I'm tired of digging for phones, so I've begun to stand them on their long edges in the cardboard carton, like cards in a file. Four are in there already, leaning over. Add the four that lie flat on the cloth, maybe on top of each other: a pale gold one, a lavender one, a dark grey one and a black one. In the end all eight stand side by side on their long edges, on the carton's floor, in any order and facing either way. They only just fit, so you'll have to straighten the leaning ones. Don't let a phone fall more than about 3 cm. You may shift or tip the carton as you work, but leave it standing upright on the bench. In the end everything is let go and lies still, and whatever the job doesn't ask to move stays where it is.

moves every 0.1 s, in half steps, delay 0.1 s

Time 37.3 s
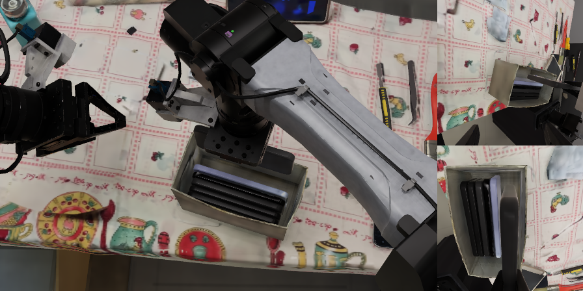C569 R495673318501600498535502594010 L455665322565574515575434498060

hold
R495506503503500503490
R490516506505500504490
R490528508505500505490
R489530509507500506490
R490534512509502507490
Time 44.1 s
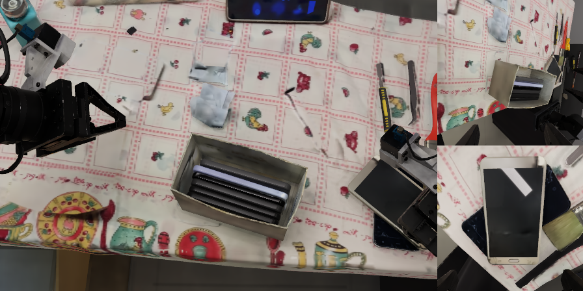C569 R557693302488599507570503571093 L455665322565574516575434498060

R510514494
R506512493
R501508496
R499506498
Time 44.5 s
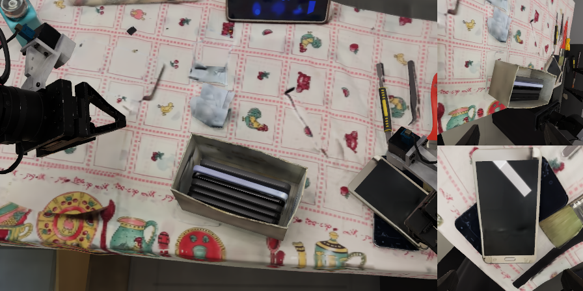C569 R559694302487599508571503571093 L455665322565574516575434498060

R497506497
R497506495
R497506495
R497504497
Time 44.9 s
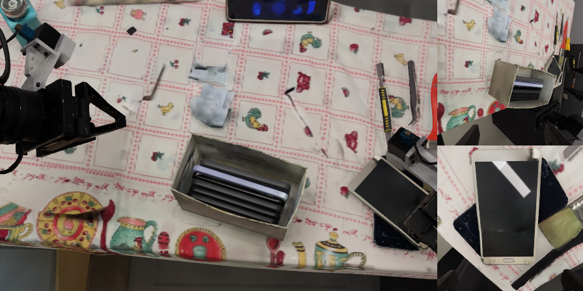C569 R559695302487599509570503571093 L455665322565574516575434498060

R498500499
hold
hold
hold
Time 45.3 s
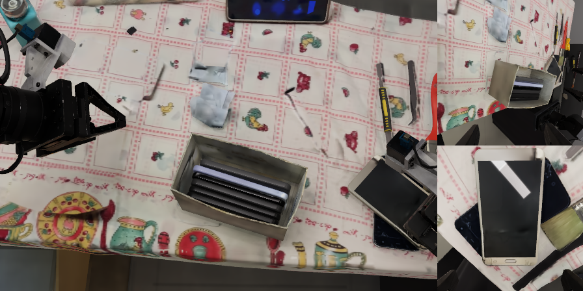C569 R559695301487599510570502572093 L455665322565574516575434498060

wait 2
R500530500500500500494
R499560502500498500494
R501556502
R504546509
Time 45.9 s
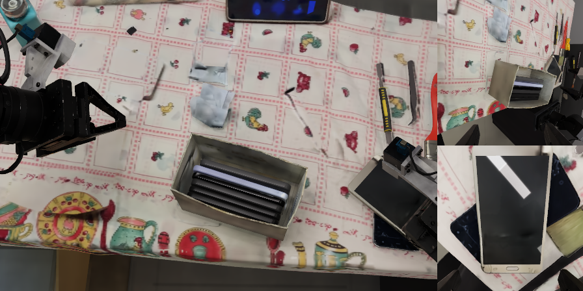C569 R558700300486599508569503572088 L455665322565574516575434498060

R505536518
R505534514
R504532509
R502520509
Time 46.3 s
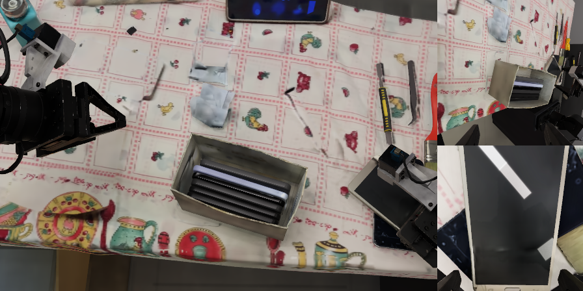C569 R558706301487599509569503573088 L455665322565574516575434498060

R502514509
R502508507500500500495
R501508502498500499495
R500506500498500501460
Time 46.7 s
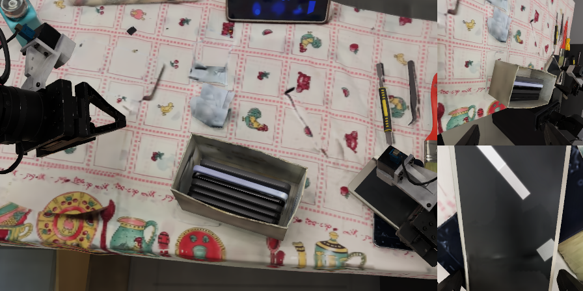C569 R559708301487599510569501573084 L455665322565574516575434498060

R501504498498500501460
R501504498498500501460
R501506498498500501460
R501504498498500499460
